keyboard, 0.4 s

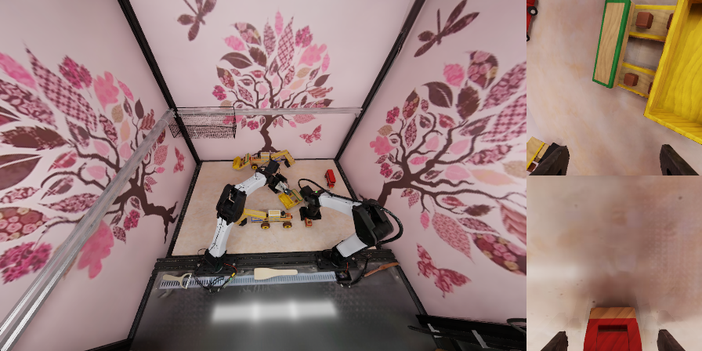R 271 847 372, 1 100 -2, 100 0 2, 63. L 130 771 556, 61 77 22, -57 61 -56, 65. Camera 871, 0 77 64, 100 0 0

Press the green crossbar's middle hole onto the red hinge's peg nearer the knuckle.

R> r57 w5 i2 q1 j1 L> x1
